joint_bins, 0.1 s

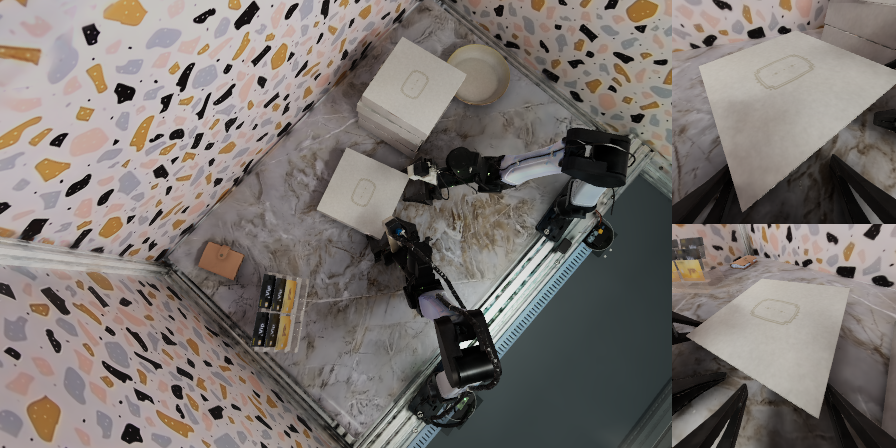R joints 25 110 41 38 -16 -3, 393 -69 41, 64 60 -48, 65 -76 -8, 79. L joints -38 111 36 44 -16 -8, 367 66 18, 81 -30 -50, -36 -93 -3, 93. Camera 367 282 1164, 10 -13 -99, -79 -62 0

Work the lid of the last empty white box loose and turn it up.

127 128 128 127 129 128 216 128 128 128 129 123 128 250
